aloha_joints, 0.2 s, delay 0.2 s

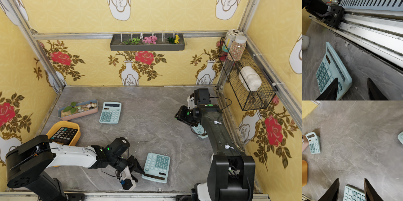R joints 0 80 65 -45 -24 21, 340 -237 182, 46 41 -79, -12 -85 -51, 40. L joints -57 95 38 2 39 88, 104 -38 47, -26 -72 -64, -48 68 -56, 48. Camera -149 -120 859, 67 3 -75, 2 -100 -3
[-0.988, 1.658, 0.656, 0.037, 0.675, 1.533, 0.52, 0.002, 1.397, 1.133, -0.788, -0.418, 0.370, 0.44]

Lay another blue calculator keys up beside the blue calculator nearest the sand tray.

[-1.047, 1.756, 0.654, 0.216, 0.605, 1.439, 0.52, 0.002, 1.397, 1.133, -0.788, -0.418, 0.370, 0.44]
